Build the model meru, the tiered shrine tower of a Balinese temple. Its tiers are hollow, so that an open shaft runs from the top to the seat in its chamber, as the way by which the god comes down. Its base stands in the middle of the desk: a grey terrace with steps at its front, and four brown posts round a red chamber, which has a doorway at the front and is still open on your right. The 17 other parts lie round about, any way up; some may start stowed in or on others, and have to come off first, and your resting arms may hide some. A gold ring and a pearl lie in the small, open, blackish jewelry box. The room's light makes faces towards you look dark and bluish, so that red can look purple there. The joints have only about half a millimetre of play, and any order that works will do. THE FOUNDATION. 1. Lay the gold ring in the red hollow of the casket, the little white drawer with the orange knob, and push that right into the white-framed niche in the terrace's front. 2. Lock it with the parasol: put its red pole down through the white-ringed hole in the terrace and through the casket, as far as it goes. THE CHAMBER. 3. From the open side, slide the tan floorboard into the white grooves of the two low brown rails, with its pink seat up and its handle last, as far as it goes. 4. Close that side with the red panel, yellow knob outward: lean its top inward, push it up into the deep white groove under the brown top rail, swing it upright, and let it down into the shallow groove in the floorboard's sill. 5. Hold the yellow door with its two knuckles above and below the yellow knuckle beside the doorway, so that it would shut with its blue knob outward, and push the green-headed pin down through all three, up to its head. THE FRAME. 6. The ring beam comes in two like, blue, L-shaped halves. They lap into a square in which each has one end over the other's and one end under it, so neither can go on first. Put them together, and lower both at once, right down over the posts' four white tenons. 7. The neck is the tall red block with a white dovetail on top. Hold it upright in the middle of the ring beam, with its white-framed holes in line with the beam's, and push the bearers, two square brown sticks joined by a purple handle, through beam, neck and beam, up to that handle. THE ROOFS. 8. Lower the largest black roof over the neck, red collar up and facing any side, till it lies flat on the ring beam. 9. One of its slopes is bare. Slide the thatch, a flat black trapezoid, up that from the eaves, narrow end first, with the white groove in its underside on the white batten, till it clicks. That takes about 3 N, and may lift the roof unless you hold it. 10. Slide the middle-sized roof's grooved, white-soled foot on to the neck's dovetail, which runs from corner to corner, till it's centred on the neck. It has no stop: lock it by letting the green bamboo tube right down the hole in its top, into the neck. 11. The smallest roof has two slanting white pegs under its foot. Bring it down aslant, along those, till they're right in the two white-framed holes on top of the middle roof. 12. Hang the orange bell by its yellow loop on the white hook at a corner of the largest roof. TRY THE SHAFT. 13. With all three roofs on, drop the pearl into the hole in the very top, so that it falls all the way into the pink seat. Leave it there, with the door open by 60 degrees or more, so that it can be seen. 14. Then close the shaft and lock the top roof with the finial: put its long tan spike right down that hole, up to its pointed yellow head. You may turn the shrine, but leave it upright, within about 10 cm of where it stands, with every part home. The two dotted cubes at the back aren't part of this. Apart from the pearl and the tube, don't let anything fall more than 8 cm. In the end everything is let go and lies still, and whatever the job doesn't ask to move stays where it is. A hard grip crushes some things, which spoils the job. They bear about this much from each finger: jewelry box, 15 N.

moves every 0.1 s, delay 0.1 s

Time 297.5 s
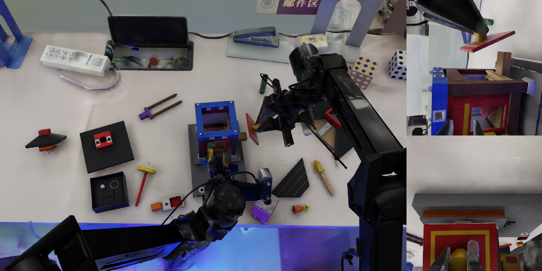C562 R527699362445583496508501400014 L511688342520528594507595470019

R487498498499500504490
R487498498498500504490
R489498499499500504490
R492497499499500504490
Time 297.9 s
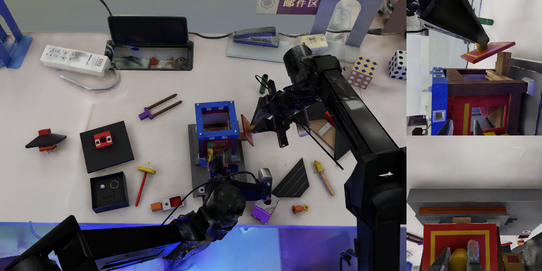C562 R524699361444583495508500400014 L511688342520528594507595470019

R494497499499500504490
R495496499499499504490
R495497499499499504490
R495497499499500504490
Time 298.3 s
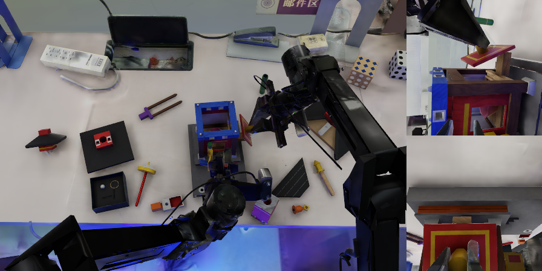C562 R523699361443582495508500400014 L511688342520528594507595470019

R497497499
R499498500
hold
hold
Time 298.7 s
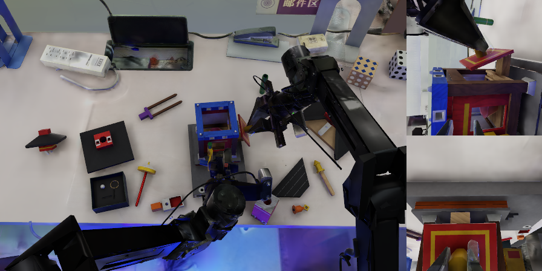C562 R523699361441581494508499400014 L511688342520528594507595470019

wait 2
R497499500
R494499500
R492499500
R493499499
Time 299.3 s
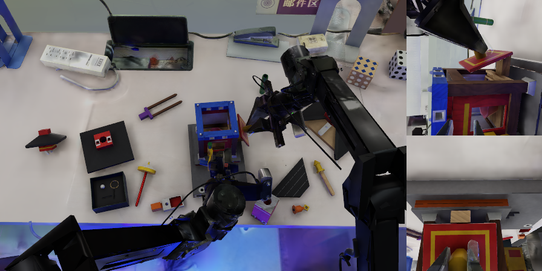C562 R521699361441580495508499400014 L511688342520528594507595470019

R497500500
hold
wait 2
R498500500
R497500500
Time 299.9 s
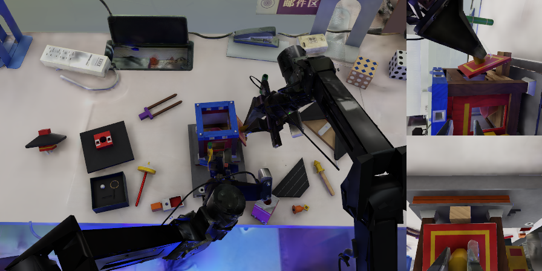C562 R520699361441580495508499400014 L511688342520528594507595470019

R495500499
R494500499
R494500499
R495500500
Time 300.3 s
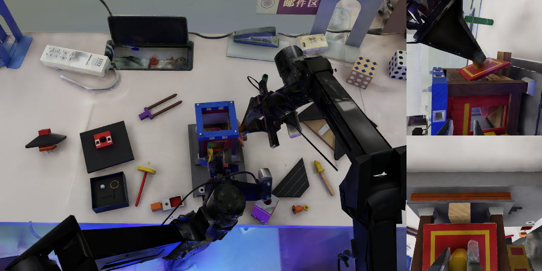C562 R518698361441580495508499400014 L511688342520528594507595470019

R497500500
hold
hold
hold
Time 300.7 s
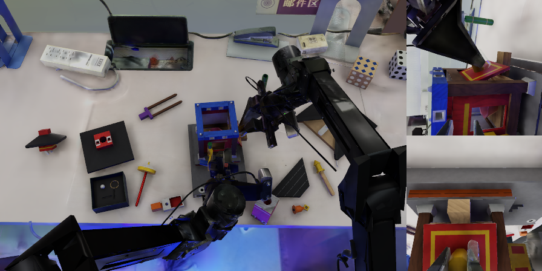C562 R518698361440580495508500400014 L511688342520528594507595470019

hold
R500499500
hold
R500499500
R500498500
R500498500
R499498499
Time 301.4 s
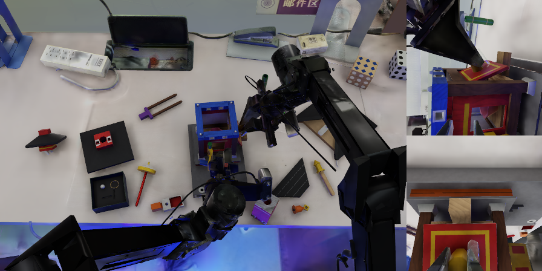C562 R518698361442581495508500400014 L511688342520528594507595470019

R499498499
R499498499
R499498499
R499498499
R499498499
R499498499
R499498499
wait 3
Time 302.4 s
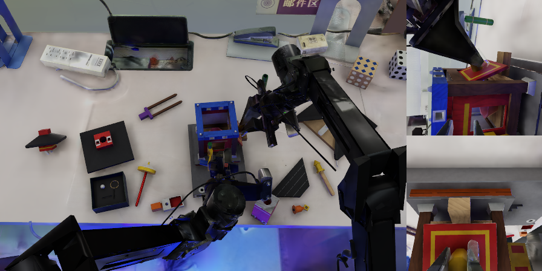C562 R518698361442581495508499400014 L511688342520528594507595470019

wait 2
R499499500500499502490
R499499501500499504490
R498499500500500506490
R497499500499500507490
R498499501500500506490
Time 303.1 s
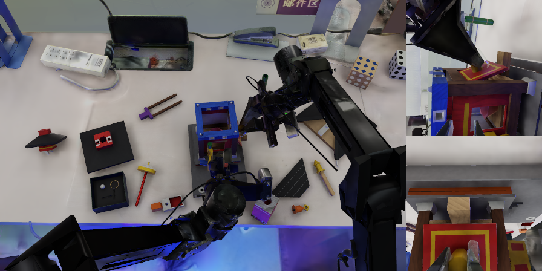C562 R518698361438578494508499400014 L511688342520528594507595470019

R498498500500500506490
R498498500500499507490
R498498501500499506490
R497497500500500506490
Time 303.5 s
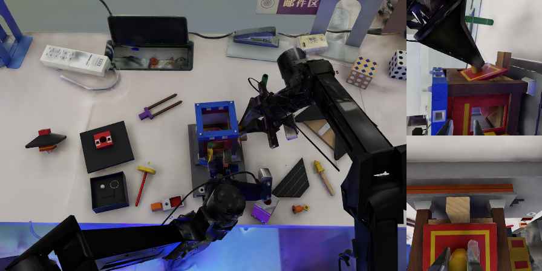C562 R517698361433574494508499400014 L511688342520528594507595470019

R497497500500500507490
R498497500500500507490
R499498501501500505490
R500501501501500503490
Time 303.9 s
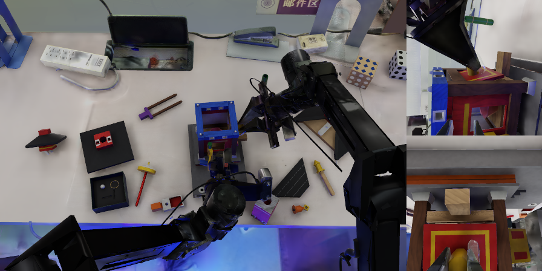C562 R516697361427568493508499400014 L511688342520528594507595470019

R500502501500500503490
R500501501500499504490
R500501500500499504490
R499500500500500504490
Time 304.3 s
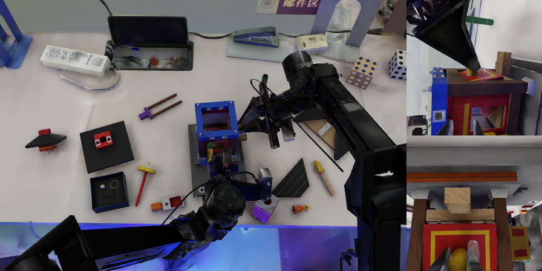C562 R516697361424565493508499400014 L511688342520528594507595470019

hold
hold
hold
hold
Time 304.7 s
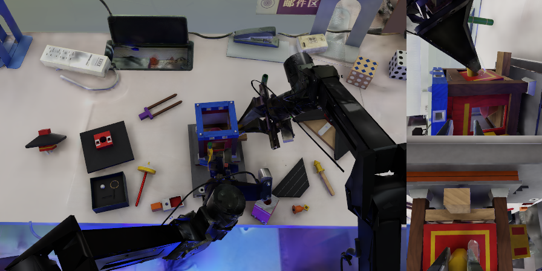C562 R516697361423563493508499400014 L511688342520528594507595470019

R500501500500500502490
R500501500500500504490
R499501500500500505490
R499501500500500505490
R499501500500500505490
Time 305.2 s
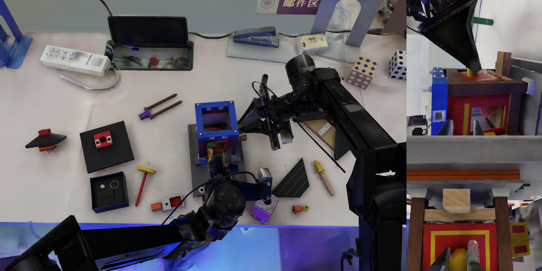C562 R516697361419558493508499400014 L511688342520528594507595470019

R499501500500500505490
R499501500500500505490
R499501500500500505490
R499502500499499505490
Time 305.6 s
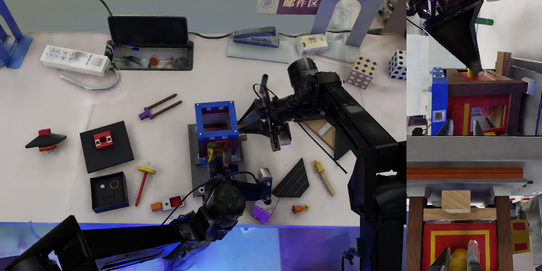C562 R515697361415553493508500400014 L511688342520528594507595470019

R499502500499499505490
R499501500499500504490
hold
hold
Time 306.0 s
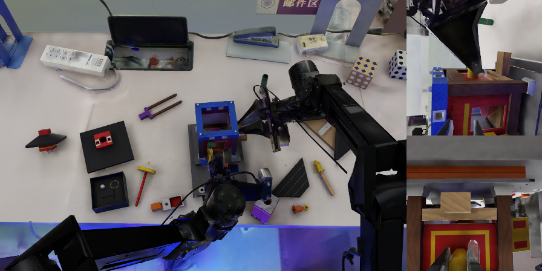C562 R515697360413549493508499400014 L511688342520528594507595470019

hold
hold
R500503500
R500504500
R500506500
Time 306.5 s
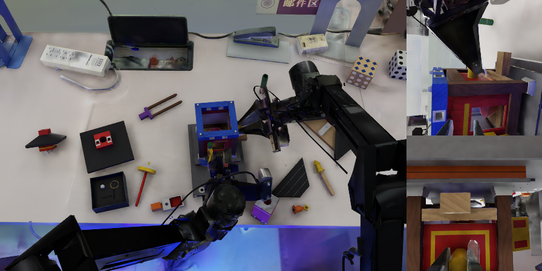C562 R515697360413548493508499400014 L511688342520528594507595470019

R501507500
R501507500
R501507500
R501507500
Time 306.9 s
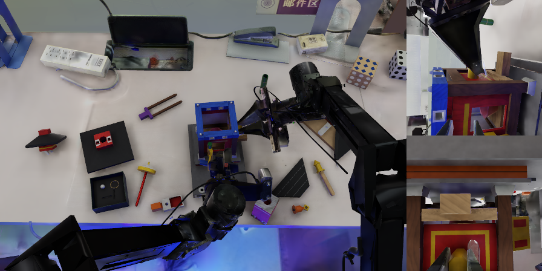C562 R515697361412547493508500400014 L511688342520528594507595470019

R501507500
R501507500
R501507500
R501507500
R501506500
R501505500
R501503500
R501503500
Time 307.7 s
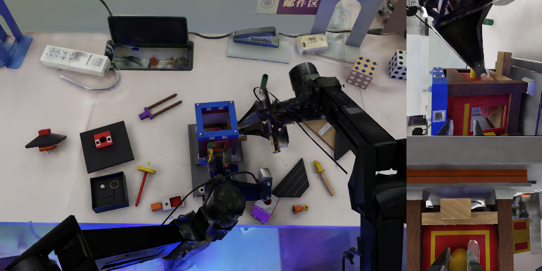C562 R515698361412548493508499400014 L511688342520528594507595470019

R501503500
R501503500
R500502500
R501502500
R501502500
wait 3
R500502500500500499508
R500503500
R500504500
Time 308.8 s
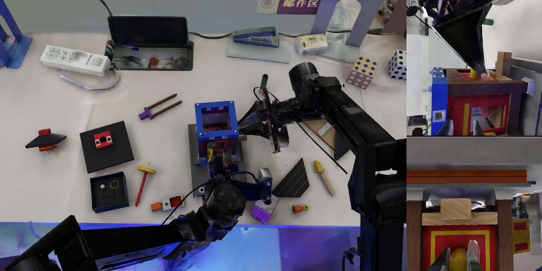C562 R515698361413548493508499400014 L511688342520528594507595470019

R500505500
R500505500
R500505500
R500505500
R500504500
R500504500
R500505500
R501504500
R501504500
R500504500
R500504500
R500504500
R501504500
R500504500
R501502500
R501499500
R501497500
R501494500500500500500
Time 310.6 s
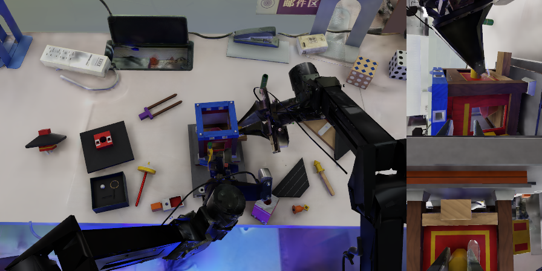C562 R515699361414550493508499400014 L511688342520528594507595470019

R501493500
R501494500
R501494500
R500493500
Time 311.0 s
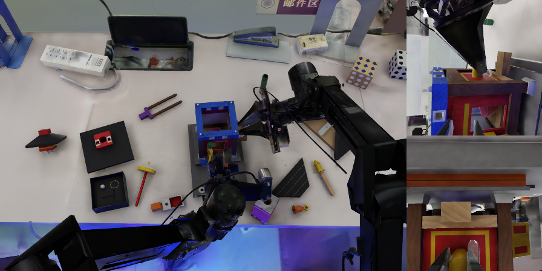C562 R515699360414550493508499400014 L511688342520528594507595470019

R501493500
R501493500
R500494500
R500494500
R500494500
R500494500
R500495500
R500495500
R500495500
R500495500
R499495500
R499497500
R499498500
hold
